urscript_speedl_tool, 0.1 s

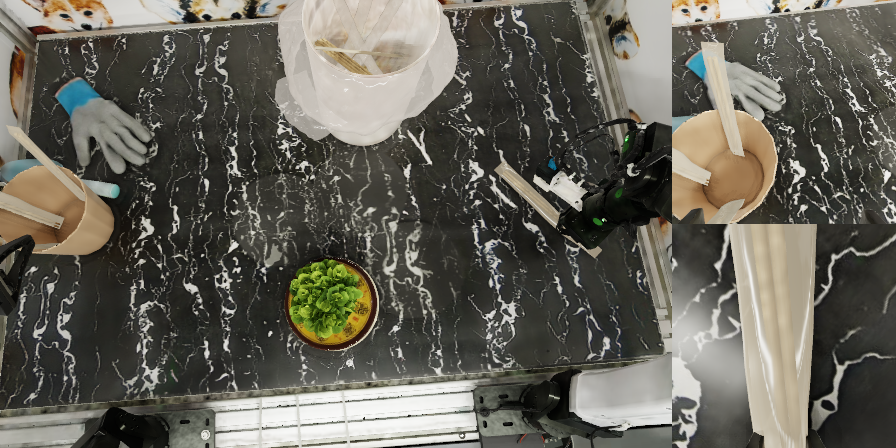R 399 732 183, -5 100 5, 74 0 67, 20. L -400 483 101, 17 59 79, 98 -6 -17, 76. Camera 746, -1 97 24, 100 1 0

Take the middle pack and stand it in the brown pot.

speedl(in_tool([0.009, 0.004, -0.062, 0.00, 0.00, 0.00]), a=5) # right
rq_move(254) # right
speedl(in_tool([0.013, 0.070, 0.024, -0.29, 0.14, 0.11]), a=5) # left
rq_move(43) # left
